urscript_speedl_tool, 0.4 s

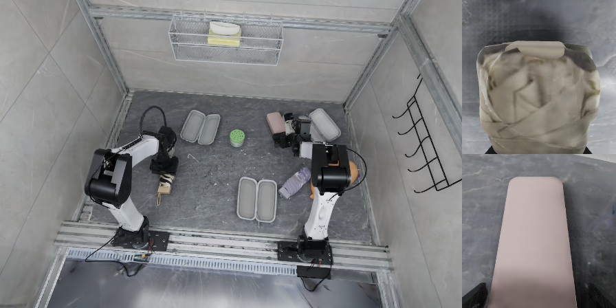R 266 961 676, -21 66 73, 96 0 27, 93. L -246 961 470, 0 100 -3, 100 -1 -8, 50. Camera 985, 2 86 51, 100 -2 0

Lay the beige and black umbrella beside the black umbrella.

speedl(in_tool([0.000, 0.000, 0.000, 0.00, 0.00, 0.00]), a=5) # right
rq_move(0) # right
speedl(in_tool([0.001, 0.001, 0.001, 0.00, 0.01, 0.00]), a=5) # left
rq_move(235) # left
